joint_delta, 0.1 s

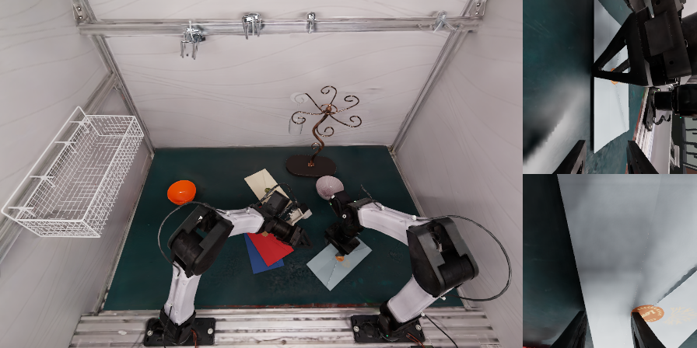R joints 20 96 53 -47 -9 72, 244 -190 17, -4 15 -99, -79 -61 -6, 41. L joints -41 117 69 -9 52 -17, 242 -89 57, -28 -80 -53, -51 -35 79, 34. Camera -122 63 883, 64 0 -77, -1 -100 -1

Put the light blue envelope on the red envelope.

R475440407598460468493 L491529500510500493501
